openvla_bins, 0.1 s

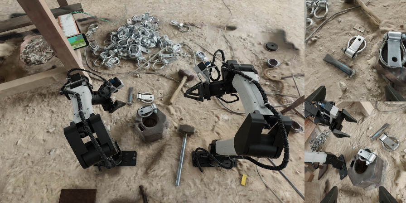R 148 -35 702, -92 14 38, 33 -25 91, 55. L -154 -19 791, 66 -4 75, 50 76 -40, 80. Camera 816, -1 -52 -86

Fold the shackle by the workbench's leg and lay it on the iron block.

128 128 128 128 128 128 152 126 128 128 127 128 128 216
